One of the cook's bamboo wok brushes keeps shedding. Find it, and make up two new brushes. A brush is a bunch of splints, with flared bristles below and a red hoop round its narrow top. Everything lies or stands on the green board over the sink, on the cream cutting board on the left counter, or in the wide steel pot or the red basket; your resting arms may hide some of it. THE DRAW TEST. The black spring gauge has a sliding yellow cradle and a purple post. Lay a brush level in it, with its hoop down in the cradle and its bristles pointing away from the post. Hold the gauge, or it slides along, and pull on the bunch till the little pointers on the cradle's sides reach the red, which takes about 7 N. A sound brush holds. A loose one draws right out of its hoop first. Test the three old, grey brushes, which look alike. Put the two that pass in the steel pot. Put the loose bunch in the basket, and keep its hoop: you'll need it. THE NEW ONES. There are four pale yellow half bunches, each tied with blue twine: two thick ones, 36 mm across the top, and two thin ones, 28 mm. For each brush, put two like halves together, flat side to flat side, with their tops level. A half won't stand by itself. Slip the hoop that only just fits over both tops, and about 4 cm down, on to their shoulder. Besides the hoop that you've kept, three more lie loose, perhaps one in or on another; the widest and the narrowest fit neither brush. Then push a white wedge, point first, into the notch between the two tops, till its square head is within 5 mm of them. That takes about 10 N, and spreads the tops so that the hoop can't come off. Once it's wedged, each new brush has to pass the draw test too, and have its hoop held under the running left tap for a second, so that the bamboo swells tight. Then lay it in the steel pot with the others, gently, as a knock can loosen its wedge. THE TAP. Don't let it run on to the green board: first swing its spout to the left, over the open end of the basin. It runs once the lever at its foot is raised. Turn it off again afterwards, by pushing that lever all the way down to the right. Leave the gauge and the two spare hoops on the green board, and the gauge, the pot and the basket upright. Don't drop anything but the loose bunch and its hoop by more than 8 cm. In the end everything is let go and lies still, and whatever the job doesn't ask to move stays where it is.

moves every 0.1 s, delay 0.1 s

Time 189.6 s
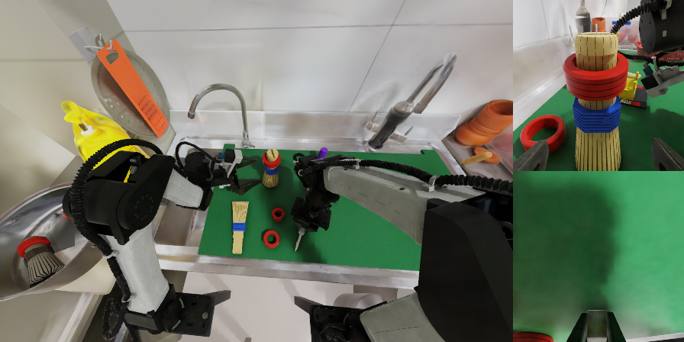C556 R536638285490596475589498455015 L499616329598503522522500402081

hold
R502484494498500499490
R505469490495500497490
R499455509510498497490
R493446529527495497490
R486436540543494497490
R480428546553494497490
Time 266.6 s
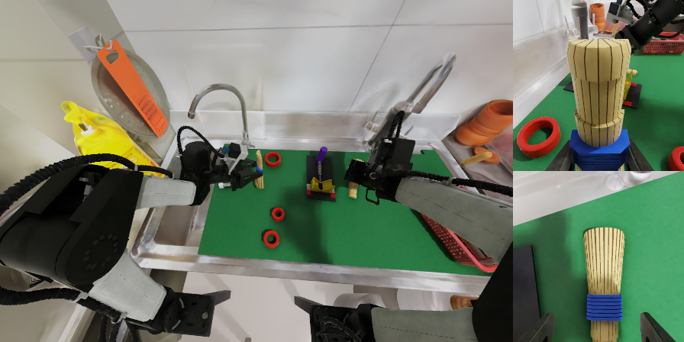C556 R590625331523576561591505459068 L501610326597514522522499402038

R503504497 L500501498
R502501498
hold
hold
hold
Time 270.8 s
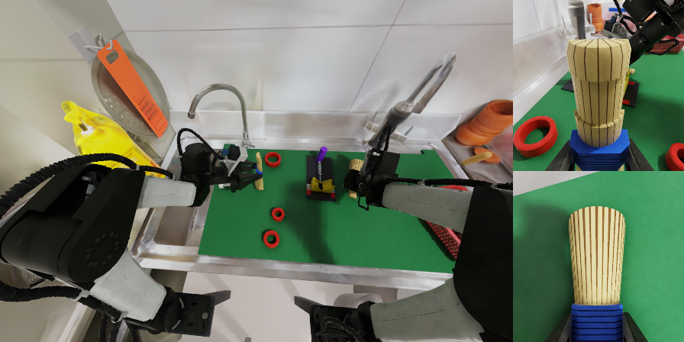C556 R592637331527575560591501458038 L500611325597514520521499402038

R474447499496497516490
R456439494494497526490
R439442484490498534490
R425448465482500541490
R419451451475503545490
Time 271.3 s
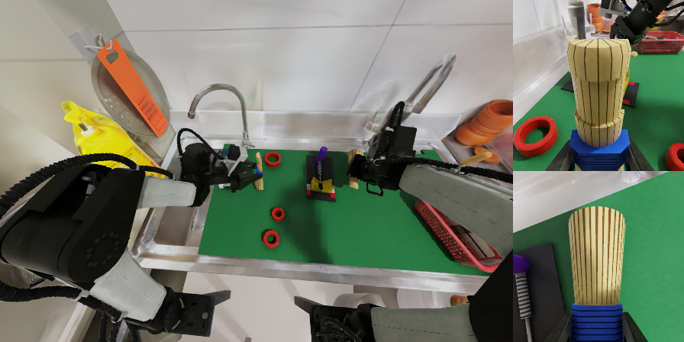C556 R583621332511582556590515460038 L500611325597514520521499402038

R421445448472510545490
R423437449470516545490
R429437467471523541490
R435444484470529539490
R434470495463529537490
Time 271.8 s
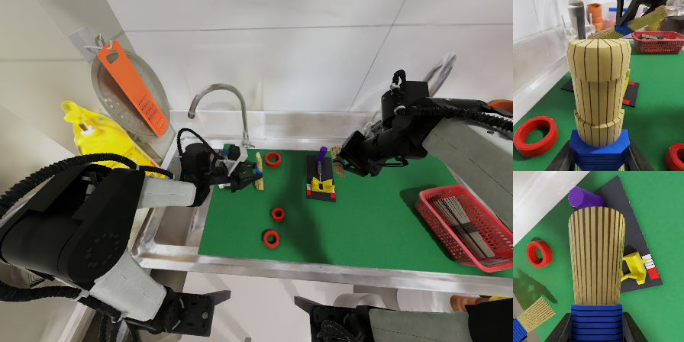C556 R559599325476590537570542443038 L500611325597514520521499402038

R432492498457528538490
R428509490451523538490
R426512484450520537490
R426512483453516535490
R427510487456514534490
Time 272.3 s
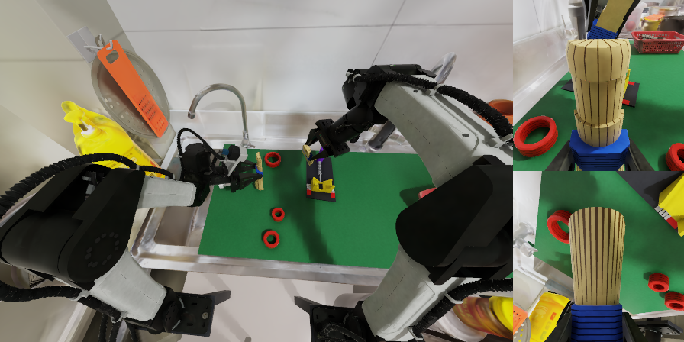C556 R536602331449585508536530412038 L500611325597514520521499402038

R436508492466511528490
R446508497474510522490
R458505489480508514490
R465504484484506509490
R475501482487504506490
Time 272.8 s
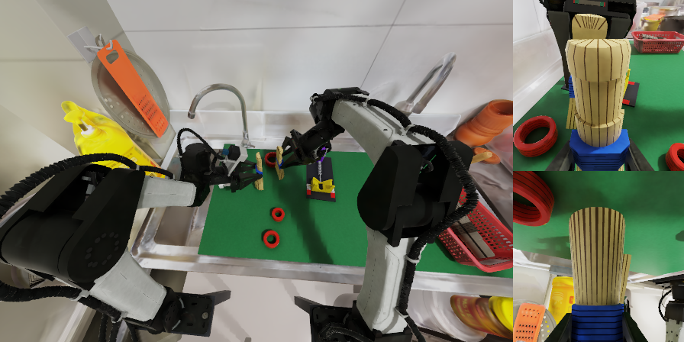C556 R518611331431572491523509403038 L500611325597514520521499402038

R483495485490503505490
R489486490493503506490
R491485490493503506490
R492485489493502506490
R492485488493502505490
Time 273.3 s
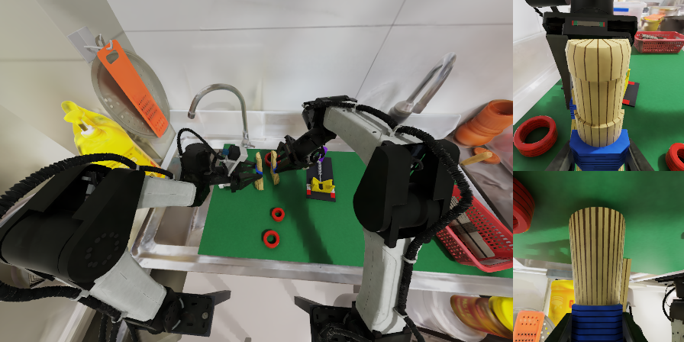C556 R514615329430571488521504402038 L500611325597514520521499402038

R493486488493501504490
R495488489494501503490
R496489491496500502490
R498491494
R499493497
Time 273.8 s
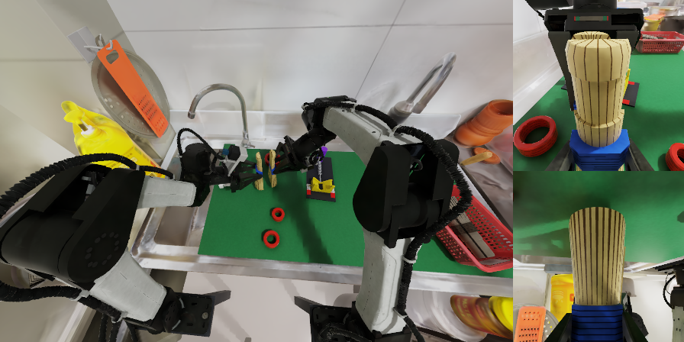C556 R512614327427567484519498402038 L500611325597514520521499402038

R500493500
R500495501
R500496502
R500498502
R500499502
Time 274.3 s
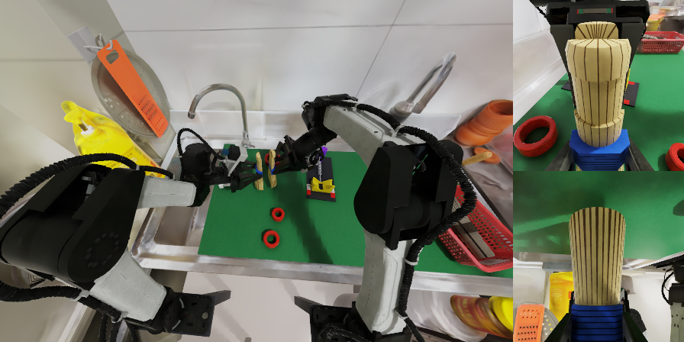C556 R512612326427567484519497402038 L500611325597514520521499402038

R501499502
R501499502
R501499502
R501500502
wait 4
R499503500 L501503500
R497506499500500501490 L503506501
R496509499 L505508501500500501490
R494512498 L506507501
R495513497 L506502501
R494513497 L506502502503501500490
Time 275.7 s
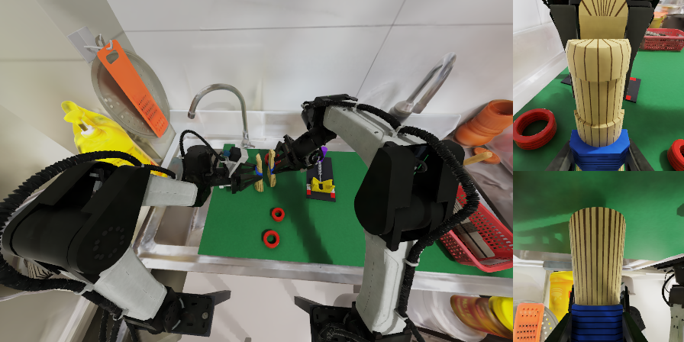C556 R511612326427567485520499402038 L500615326596516521522496403038

R495513497 L507502502504501500490
R495511498 L507500501504501500490
R495512497 L509498502506501500490
R494512498499501501490 L510498502506502500490
R496512497 L510498501506502500490
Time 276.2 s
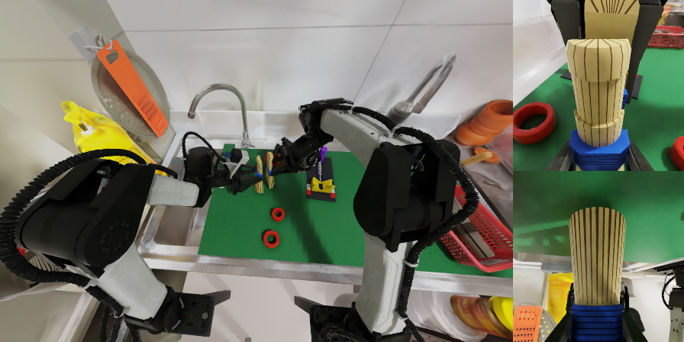C556 R510614326427567485520500402038 L500617326596517522523495403038

R496510498 L508498502505501500490
R497507498 L508498502504501500490
R498506498 L507498502504501500490
R498506497 L507498502504501500490
R498507497 L507498502504501500490
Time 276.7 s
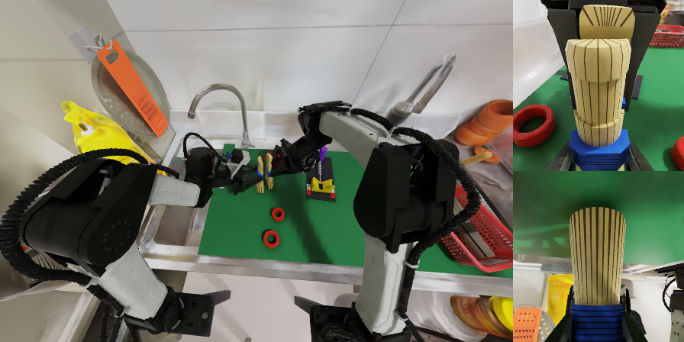C556 R510616326427567485520500402038 L501617326596516521522497403038

R498506498 L506498502503501500490
R498503499 L504497502
R498501500 L502497502
L500498502
L500498502
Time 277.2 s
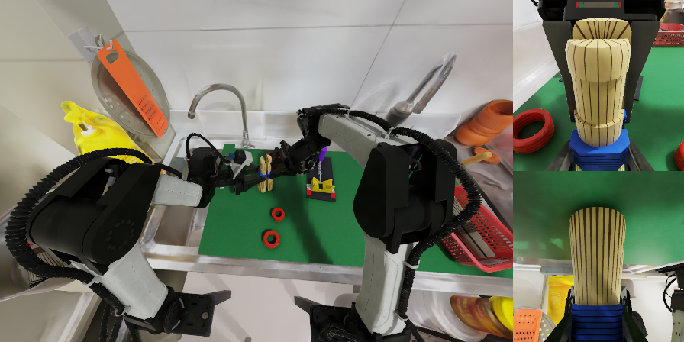C556 R509617325427566485519499402038 L503617326596516521521499402038

L500498501
L500498500
L500497500
L500498500
L500498500
L500498500
L500498500
L500498500
L500498500
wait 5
R499503499 L501498500
R497505499499499500490 L503499500
R497505500 L503499500
R498503501 L502499499
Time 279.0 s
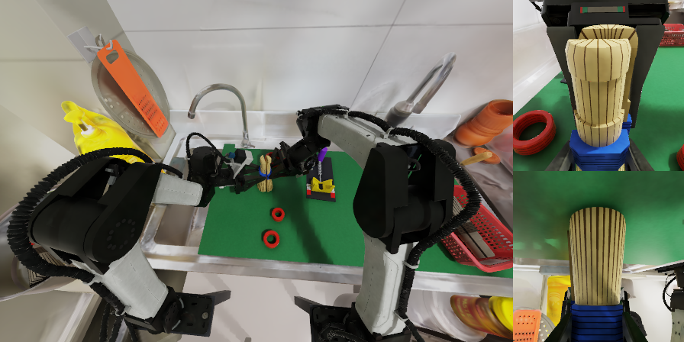C556 R508617324426566484520498402038 L503617327596516521521500402038

R499503502
R500503502
R500503502
R500503502
R500503502
R500503502
R500503502
R500503502
R500503502
R500503502
R500502502
R500501502
R500500502
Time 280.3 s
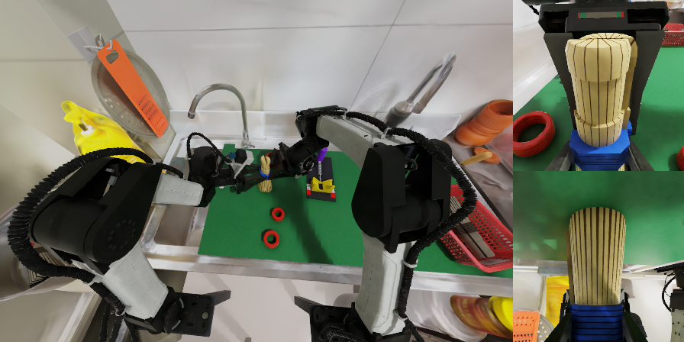C556 R508618324426566483520498402038 L504617327596516521521500402038

R500500502
hold
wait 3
R500500501500500500516 L501500499500501500540
R501500500500500500516 L500500499500501500540
R501500500500500500515 L500500499500501500534
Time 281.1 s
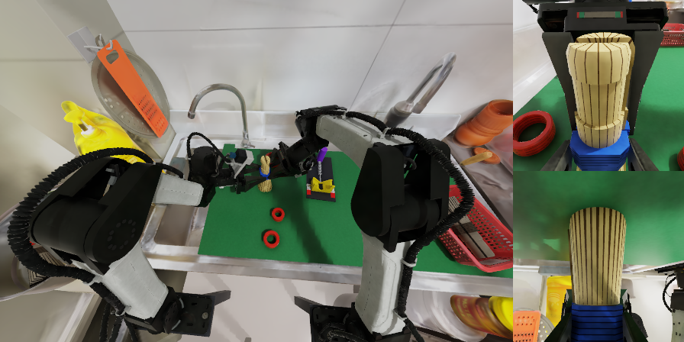C556 R508618325426566484520498402046 L504617327596516521521499402059

hold
hold
hold
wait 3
L489496496500502500500
L478492491499503500500
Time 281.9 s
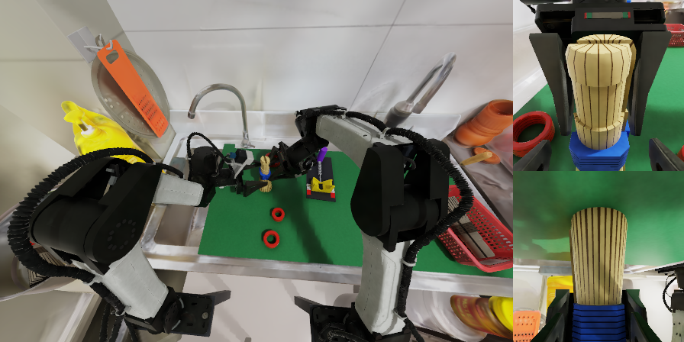C556 R508618325426566484520498402053 L504617327596516521521500402077

R497500498 L465488488
R492500497 L453487487499500500500
R493500497 L464498473495501503500
R493500497 L481510457491503505500
R495500496 L500519438488507508500
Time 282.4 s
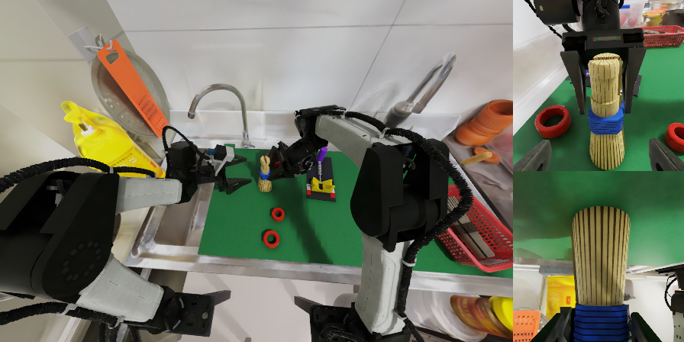C556 R507618325426566484520499402053 L491609324596516522521504402077

R496500496 L511524428487510510500
R496500496 L520526421490514515500
R496500496 L525529419493516519500
R497499496 L526530421496519524500
R498498497 L524530423496520527500
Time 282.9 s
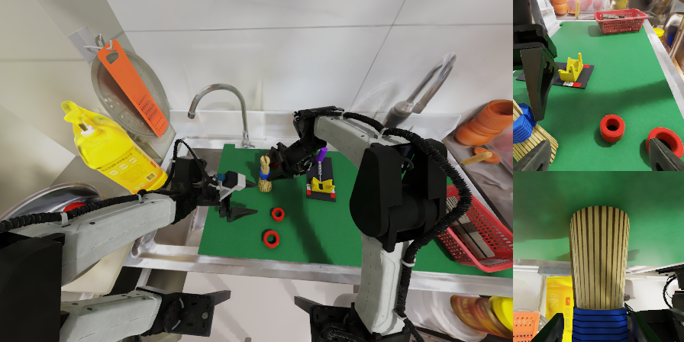C556 R507619325426566484520498402053 L499611299596529503502503400077

R499497499 L519532445500516523500
R500496500 L515532467504510518500
R500495500 L506536485501504513500
R500495500 L500542489496500511500
R500495500 L496537493495498508500
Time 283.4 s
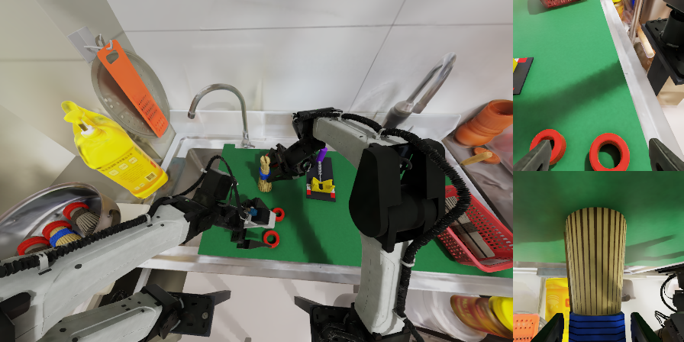C556 R506619324427566483520497402053 L509618281587547486481505402077

R500496500 L495529495496498506500
R500496500 L497516499498498504500
R500496500 L498512500498498503500
R500497500 L498513499498499503500
L498513498497499503500
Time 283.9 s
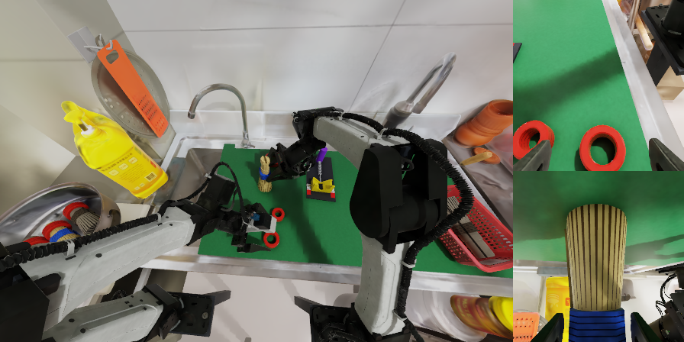C556 R506619324426566483520498402053 L508623279585550485481503402077

L498511498497499503500
L498508497498499502500
L499504498
L499502499
hold
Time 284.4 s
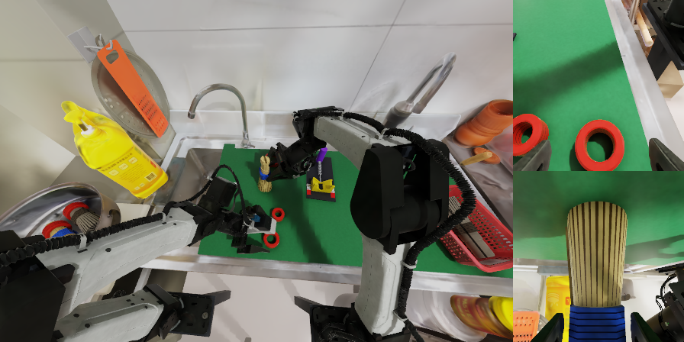C556 R506618324426566484520498402053 L508626279584552485482501402077

hold
hold
R500500500500500500460 L503507500499499499491
R500500500500500500460 L505513500499498499491
R500500500500500500462 L504513500499498499495
R500500500500500500462 L505511501
